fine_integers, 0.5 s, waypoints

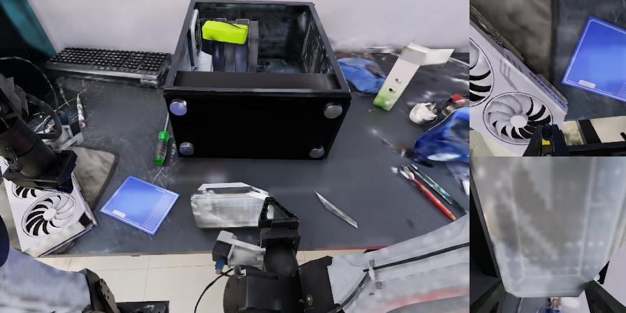R 170 -69 85, 97 7 -24, 24 0 97, 79. L 231 342 108, 5 -2 -100, -11 -99 1, 11. Camera -67 10 564, 63 -3 -77, -3 -100 1
17005,-6949,8547,13610,14276,11449,7903,23141,34179,10818,31238,-1676,841,1145

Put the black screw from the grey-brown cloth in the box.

16991,-6948,8525,13610,14277,11449,6988,24239,14123,9934,31329,-845,-810,684
